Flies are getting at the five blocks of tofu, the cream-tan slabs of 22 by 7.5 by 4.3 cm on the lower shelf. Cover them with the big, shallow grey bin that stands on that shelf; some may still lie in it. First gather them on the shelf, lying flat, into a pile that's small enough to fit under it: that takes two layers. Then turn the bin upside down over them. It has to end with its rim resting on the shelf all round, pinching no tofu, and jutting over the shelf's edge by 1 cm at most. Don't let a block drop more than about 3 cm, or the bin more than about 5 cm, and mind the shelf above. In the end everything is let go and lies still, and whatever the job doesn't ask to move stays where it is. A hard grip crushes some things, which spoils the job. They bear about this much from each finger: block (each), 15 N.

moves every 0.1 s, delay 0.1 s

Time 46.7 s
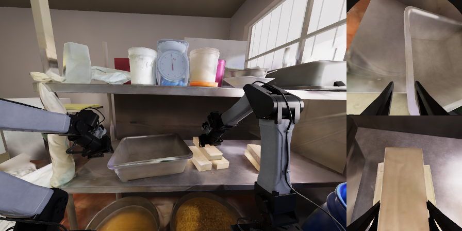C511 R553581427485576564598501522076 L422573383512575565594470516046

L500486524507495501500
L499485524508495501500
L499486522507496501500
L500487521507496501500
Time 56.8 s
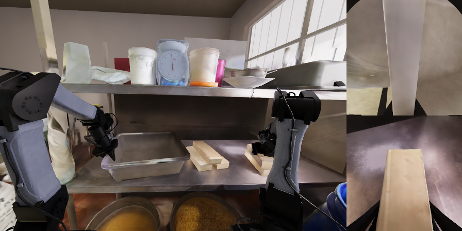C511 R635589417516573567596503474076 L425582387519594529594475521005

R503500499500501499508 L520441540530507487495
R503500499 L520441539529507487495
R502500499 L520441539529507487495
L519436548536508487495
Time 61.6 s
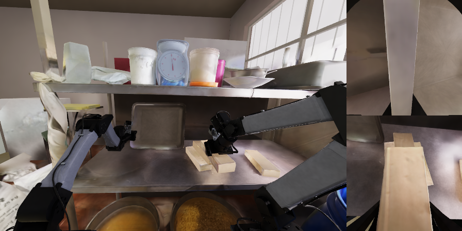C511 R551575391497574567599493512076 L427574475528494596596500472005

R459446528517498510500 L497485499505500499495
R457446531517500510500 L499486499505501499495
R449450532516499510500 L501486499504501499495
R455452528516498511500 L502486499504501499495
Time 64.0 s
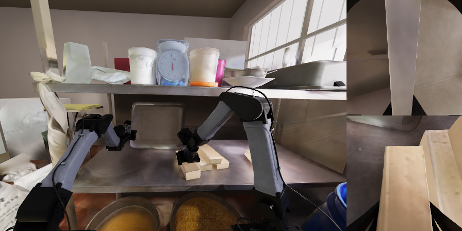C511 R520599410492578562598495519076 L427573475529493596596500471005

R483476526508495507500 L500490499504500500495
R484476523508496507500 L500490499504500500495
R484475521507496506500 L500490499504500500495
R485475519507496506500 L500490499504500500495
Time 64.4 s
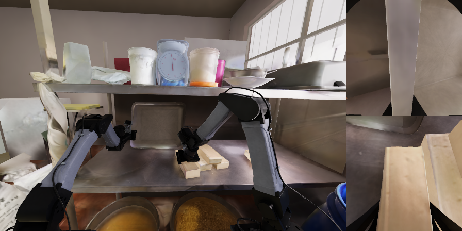C511 R520599412490577563598496520076 L427573475529493596596500471005

R485475519507496506500 L500490499504500500495
R485475519507496506500 L500490499504500500495
R485476517507496506500 L500490499504500500495
R486477514507497505500 L500490499504500500495
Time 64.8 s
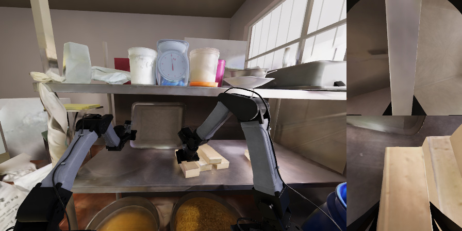C511 R519598414489577563598497521076 L427573475529493596596500471005

R489480511506498505500 L500490499504500500495
R492484508505499504500 L500490499504500501495
R495488505504500503500 L500490499504500501495
R497490503503500502500 L500490499504500501495
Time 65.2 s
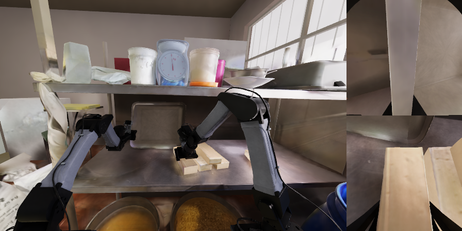C511 R516595416485574565597499523076 L427573475529493596596500471005

R498492502 L500490499504500501495
R498493501 L500490499504500501495
R499493501 L500490499504500501495
R499493501 L500490499504500500495
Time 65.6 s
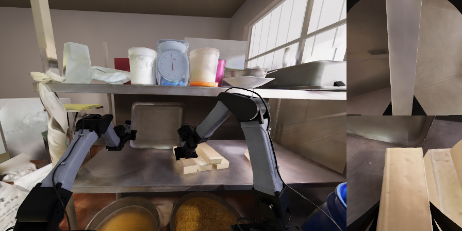C511 R516595416485574566597499523076 L427573475529493596596500471005

R500494501 L500490499504500500495
R500494500 L500491499504500501495
R500494501 L500490499504500501495
R500495500 L500490499504500500495
R501498500 L500491499504500500495
L500491499504500500495
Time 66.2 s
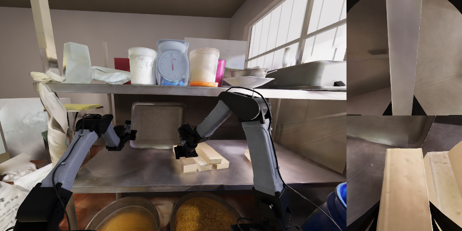C511 R516593417484573567597500523076 L427573475529493596596500471005

R501502500 L500491499504500500495
R501502499 L500491499504500500495
R501502499 L500491499504500500495
R501502500 L500491499504500500495
R501502499 L500491499504500500495
R501502499 L500491499504500500495
R501502499 L500491499504500500495
R501502500 L500491499504500500495
R501510500 L500491499504500500495
R501517499 L500491499504500500495
R501522499 L500491499504500501495
R502529497 L500491499504500500495
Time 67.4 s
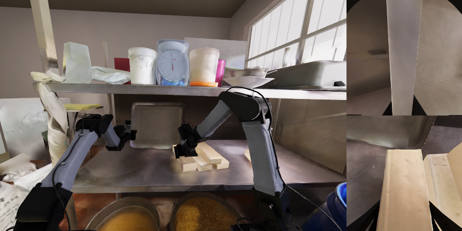C511 R515591418483570569597501523076 L427573475529493596596500471005

R504531495496500498500 L500491499504500500495
R505532493495500497500 L500491499504500501495
R505530492494500496514 L500491499504500500495
R504528492495500497512 L500491499504500500495
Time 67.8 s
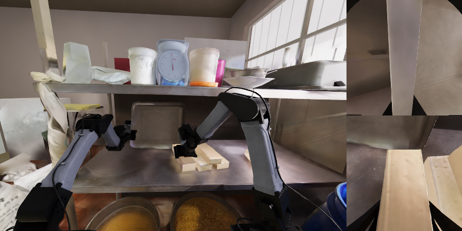C511 R514591420481567572597503523081 L427573475529493596596500471005

R507532489492500495506 L500492499504500500495
R512542482487500492500 L500492499504500500495
R513545480486500491500 L500492499504500500495
R512544480486500491500 L500492499504500500495
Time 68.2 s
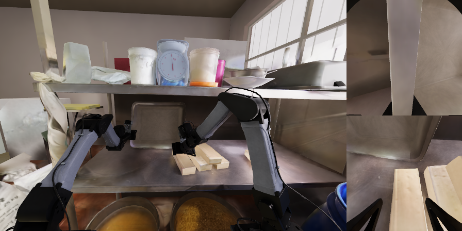C511 R513589422479563575597505523088 L427573475529493596596500471005

R513527478487500491500 L500492499504500500495
R512505479489500493500 L500492499504500500495
R510478481493500496505 L500492499504500500495
R508455484496500498505 L500492499504500500495
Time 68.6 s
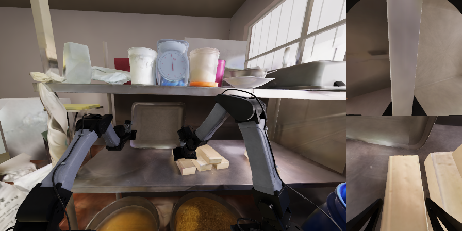C511 R516596417484572568597500523089 L427573475529493596596500471005

R518447489499502500500 L500492499504500500495
R528451494500503500500 L500492499504500500495
R539464494499505498500 L500492499504500500495
R535479493497504497500 L500492499504500500495
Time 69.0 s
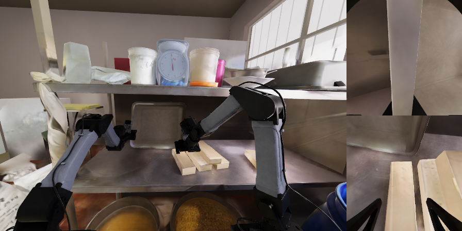C511 R521581417485570570598501520092 L427573475529493596596500471005

R536486491496502497500 L500492499504500500495
R538490489496501497500 L500492499504500500495
R545490488496501498500 L500492499504500500495
R534490489497500499500 L500492499504500500495
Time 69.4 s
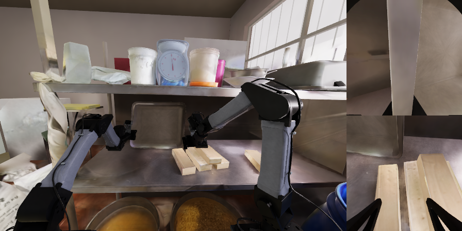C511 R535577417492570571599499512092 L427573475529493596596500471005

R531492489497498500500 L500492499504500500495
R532495489496498500500 L500492499504500500495
R538498488496498500500 L500492499504500500495
R531496489497498500500 L500492499504500500495
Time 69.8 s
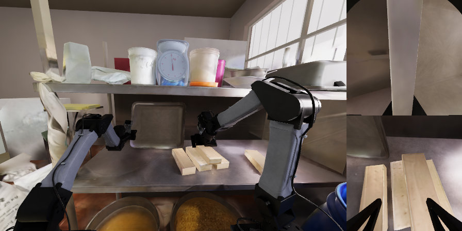C511 R547575417496571571600498507092 L427573475529493596596500471005

R528497489497497501500 L500492499504500500495
R528498490497497501500 L500492499504500500495
R534499489497497501500 L500492499504500500495
R528498490497497501500 L500492499504500500495
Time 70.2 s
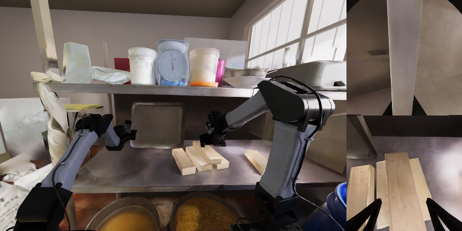C511 R560575417500571570600498502092 L427573475529493596596500471005

R525498490498497502500 L500492499504500500495
R526499490498496502500 L500492499504500500495
R532500490498497502500 L500492499504500501495
R525498491499497502500 L500492499504500500495
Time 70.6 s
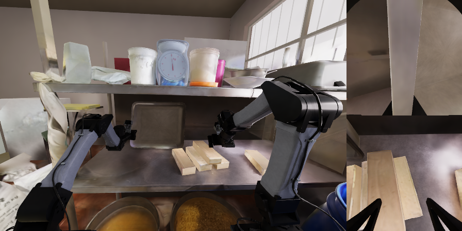C511 R573576417503572569600498498092 L427573475529493596596500471005

R522498492500496502500 L500492499504500500495
R524499492500496503500 L500492499504500500495
R530499493500497503500 L500492499504500500495
R524497495501497502500 L500492499504500500495
